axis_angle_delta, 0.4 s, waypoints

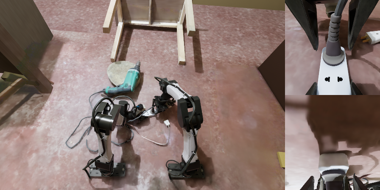R 368 -56 43, -18 41 -90, -95 -31 5, 51. L 346 9 19, 28 -89 -36, -95 -30 2, 44. Camera -103 28 943, 55 0 -84, 1 -100 1

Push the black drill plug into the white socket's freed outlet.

right position: 1.6 -4.5 4.8; rotation: 0.84 -0.51 0.17 1.4; gripper: 5.2
left position: 0.1 0.4 0.3; rotation: -0.45 -0.82 0.35 0.3; gripper: 5.9
